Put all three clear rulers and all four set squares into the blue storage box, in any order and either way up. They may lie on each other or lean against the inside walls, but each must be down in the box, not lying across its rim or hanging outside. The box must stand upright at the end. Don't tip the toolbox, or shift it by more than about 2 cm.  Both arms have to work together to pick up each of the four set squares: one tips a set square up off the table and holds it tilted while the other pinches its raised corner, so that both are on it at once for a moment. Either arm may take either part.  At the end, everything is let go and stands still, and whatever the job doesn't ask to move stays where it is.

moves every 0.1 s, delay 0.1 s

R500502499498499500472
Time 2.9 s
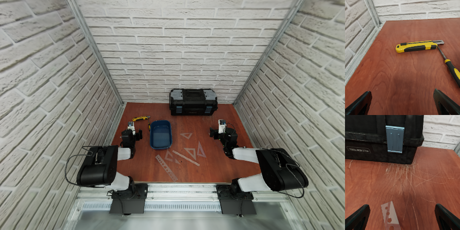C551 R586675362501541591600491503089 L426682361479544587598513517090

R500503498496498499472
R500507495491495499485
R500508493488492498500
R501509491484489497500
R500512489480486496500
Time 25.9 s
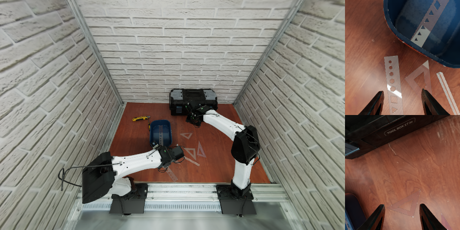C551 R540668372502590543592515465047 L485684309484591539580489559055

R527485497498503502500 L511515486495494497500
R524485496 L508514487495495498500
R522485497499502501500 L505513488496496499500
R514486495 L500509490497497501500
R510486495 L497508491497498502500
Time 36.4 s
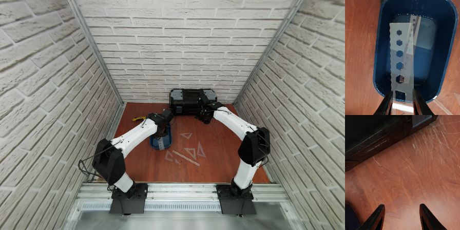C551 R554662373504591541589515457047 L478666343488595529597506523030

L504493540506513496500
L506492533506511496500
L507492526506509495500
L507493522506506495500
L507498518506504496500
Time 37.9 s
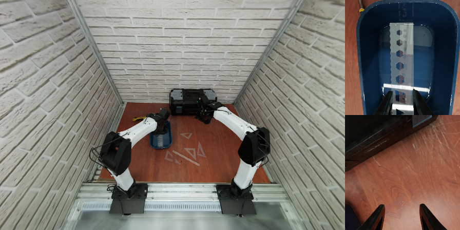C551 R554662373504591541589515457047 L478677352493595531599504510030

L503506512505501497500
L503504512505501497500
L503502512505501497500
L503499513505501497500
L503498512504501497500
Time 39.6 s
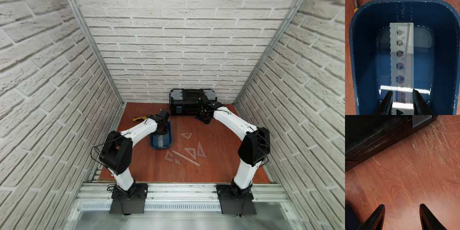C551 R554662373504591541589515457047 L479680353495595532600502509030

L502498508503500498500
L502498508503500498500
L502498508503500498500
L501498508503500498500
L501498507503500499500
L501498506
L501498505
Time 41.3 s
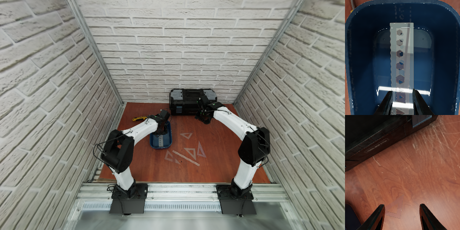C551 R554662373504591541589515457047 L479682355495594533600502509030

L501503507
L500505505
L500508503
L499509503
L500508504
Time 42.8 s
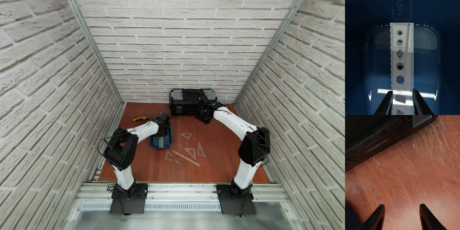C551 R554662373504591541589515457047 L479690356496594534600501509030

L500508504
L500508503
L499508503
L500509503
L500508503
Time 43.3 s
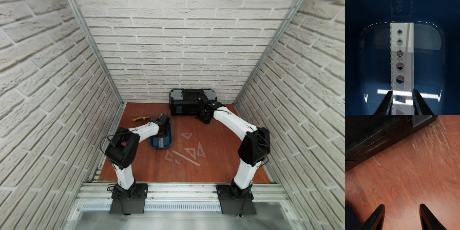C551 R554662373504591541589515457047 L479693356496594534600501509030

L500508503
L500508503
L500507503
L500508503
L500509503
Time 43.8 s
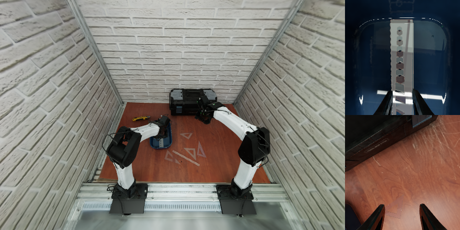C551 R554662373504591541589515457047 L480696356496594534600501509030

L499509503
L499509503
L499510501
L498511500
L498513499
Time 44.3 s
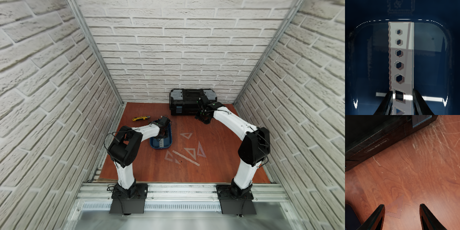C551 R554662373504591541589515457047 L480698357497593536600500509030

L500500500500500500500
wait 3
R499501498500498500495 L500501500500500500518
R497503495500495500495 L500501500500500500518
R492506487499489499495 L500499500500500500512
R488506481500484499500 L500497500
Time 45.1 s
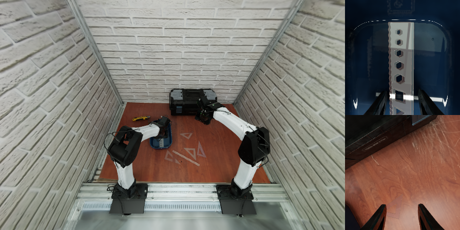C551 R555665372505592540590513458042 L480698357497593536600500509046

R482503474501479499500 L500487500
R475498471503474499500 L500478500
R472496472504473500500 L500462501
R473497475504473500500 L501447505502499499500
R479497482504478500500 L501446506503499498500
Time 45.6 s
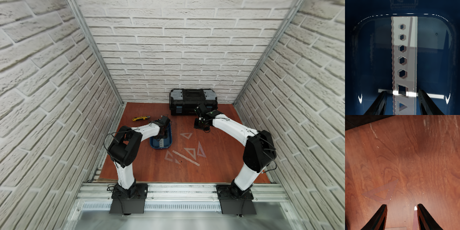C551 R550672361499593536598507482041 L479696355495594532600503509046

R480498481504478500500 L492446503503497498500
R478499478503476500500 L481451498502494498500
R481497481503480501500 L480461496501494498500
R480496482503480501500 L473464497503492497500
R481497483503481501500 L469468497504490496500
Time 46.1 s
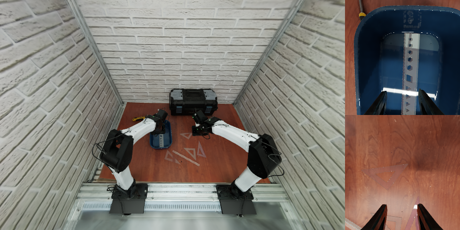C551 R544676352493594534600504508041 L475681356494594533599502513046

R480498480503480501500 L463471497505488496500
R480499479502480501500 L459476494505487496500
R480499479502480501500 L458482492504487496500
R481499480502481501500 L458484492504487496500
R484496485502485502500 L469485494504490496500
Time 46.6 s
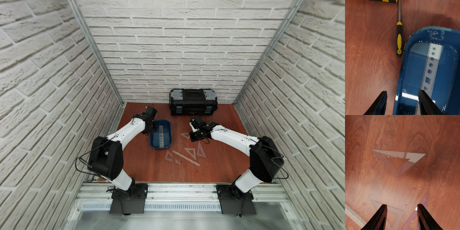C551 R539680344489595530596502530041 L459675356491593536596498528046

R483497483502483502500 L470484495505490496500
R482498481502481501500 L468484495505489496500
R481499478502481501500 L467484495505489496500
R478502474501478500500 L470484496505490497500
R477504471501475500500 L476485496505492497500
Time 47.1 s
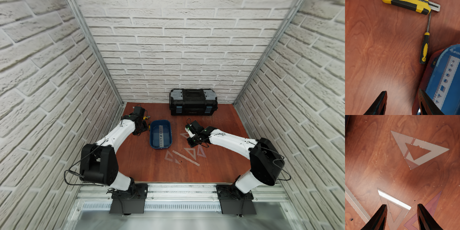C551 R535684336486595527587500549041 L444672355488592536590495543046

R475506468501472500500 L487488497504496498500
R476506468501473500500 L494490497503498498500
R481501476501479501500 L500491498503500498500
R483499481501482502500 L501491498503500499500
R485499484500484502500 L500491498503500499500
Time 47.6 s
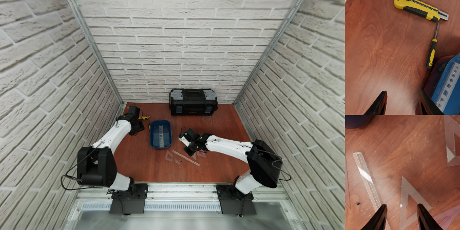C551 R528689325482596521570497572041 L439671354487592537588493548046

R486500484500485502500 L500490499503500499500
R487501484500487501500 L500490499503500499500
R490501486499490501500 L500490499503500499500
R491501488499491501500 L500490499503500499500
R492502489499492501500 L500490499503500499500
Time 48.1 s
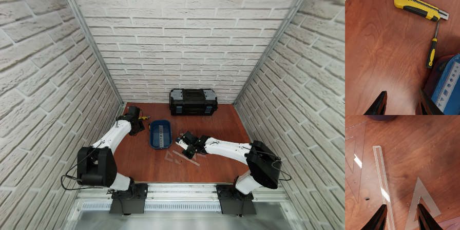C551 R524690321480596519558497581041 L439671354487592537588493548046

R492503488499492501500 L500491499503500499500
R492504487498492500500 L500494500
R492503489498493500500
R493502491498495501500
R494501492498496501500
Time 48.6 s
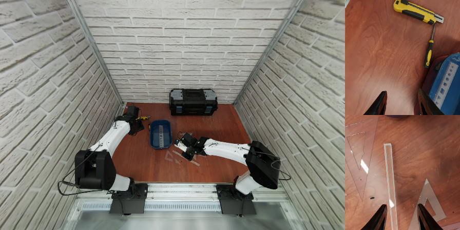C551 R523691318479596517553496585041 L439668354488591539588491548046

R495500493498497501500
R495500493498497501500
R495500494498497501500
R496500494498497501500
R496500494498497501500
R496500494498498501500
R496500494
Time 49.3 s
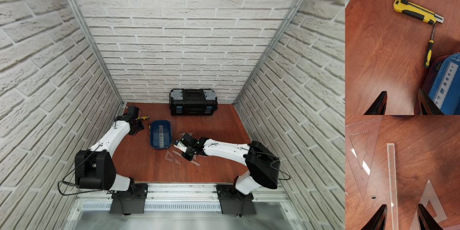C551 R522691318479596517551496586041 L439668354488591539588491548046

R496500495
R496500494
R496500494
R496500494
R496500494
R496500495
R497500495
R498500497
R498500498
R499500498
R499500498
R499500498
R499500498
R499500498
R499500498
hold
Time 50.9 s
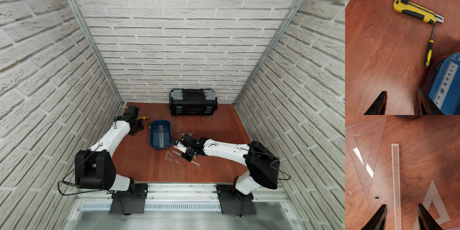C551 R522691317478596515550498587041 L439668354488591539587491548047

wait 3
R499501498
R498502497500499499500
R498504495
R498506495499499498500
R499505497
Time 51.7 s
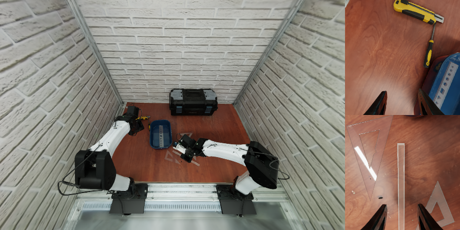C551 R521692315478597514548498588041 L439668354488591539587491548047

R501506499499500498500
R502506500499501498500
R502506500
R503507500499501498500
R503508500499501498500
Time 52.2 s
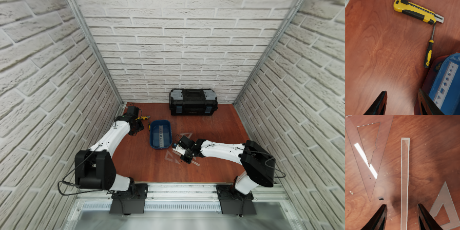C551 R521694314480597512547499588041 L439668354488591539588491548047

R503508500499501497500
R503508500499501497500
R503508500499501497500
R503507500
R503507500499501498500
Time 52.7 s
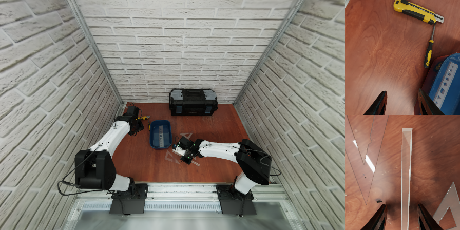C551 R522698313484598510547499588041 L439668354488591539588491548047

R503508500499501498500
R504509500498501497500
R500500500500500500500
hold
R500499500
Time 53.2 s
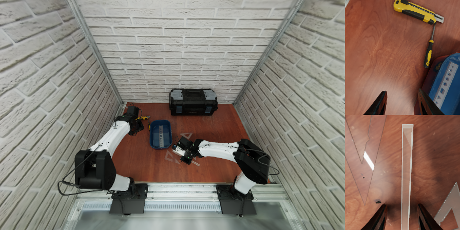C551 R522698313485598509547499588041 L439668354488591539588491547047

R501498500
R501497500
R501497500
R501496500
R501496500
R501496500500500500495
R501496500500500500495
R501496500500500500490
R501496500500500500490
R501496500500500500490
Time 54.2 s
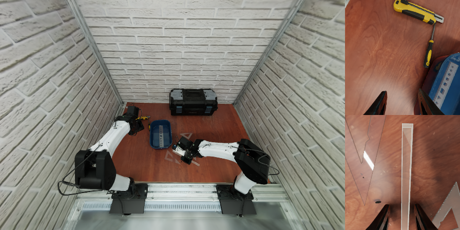C551 R522698313485598509547499588030 L439668354488591539588491547047

R501496500500500501490
R500496500500500501490
R499496501500500501490
R499496501501500501492
R499496501501500501493
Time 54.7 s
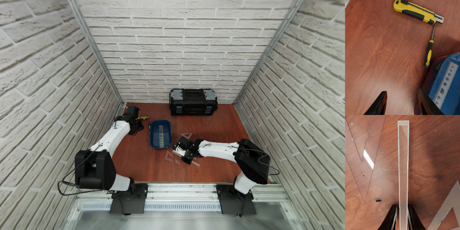C551 R523698312485599508547500588012 L439668354488591539588491547047

R499496502501500501495
R499496502501500501495
R499496502501500501495
R499496502501500501495
R499496502501500501505
R499496502
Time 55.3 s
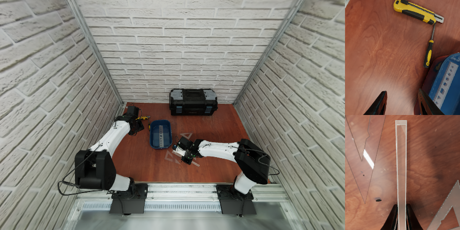C551 R523698312486599508547500588009 L439668354488591539588491547047

R499496501
R498496502
R498497502
R498499502
R498499502
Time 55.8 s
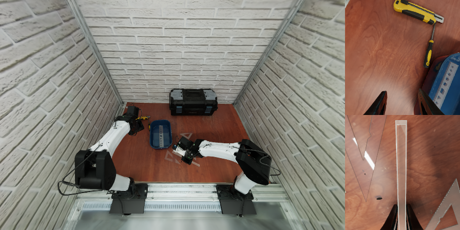C551 R523698312485599508547499588009 L439668354488591539588491547047

R498499502
R498499502
R498499502
R498499502
R498499502
R498499502
R498499502
R498499502
R499499502
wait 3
R499494501
R500489501
R500475500
R502464499
R504452498
R506446496498501498500
R504446497496503497500
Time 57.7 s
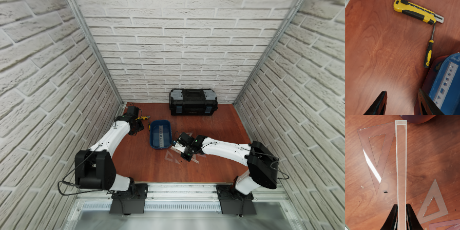C551 R519684315480597512547499588009 L439668354488591539588491547047

R503450499494506498500
R494461506492511500500
R488471511490516502500
R481486517488519503500
R478500520486522504500
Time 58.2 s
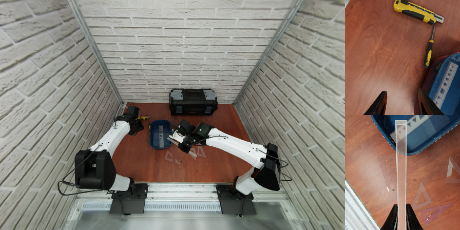C551 R512660320473595514553502585009 L439668354488591539588491547047

R483509515487519503500
R480509516488519505500
R475506520489520507500
R476505520491518506500
R473506523491519507500
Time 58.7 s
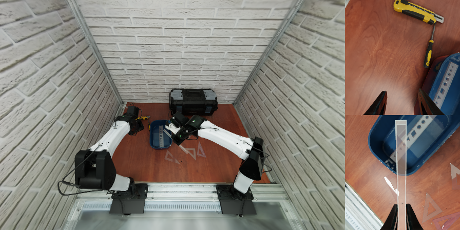C551 R503658328467594511569516571009 L439668354488591539588491547047

R471506525491521508500
R474507523492519508500
R472507526492520509500
R470506528491520509500
R471506527492518509500
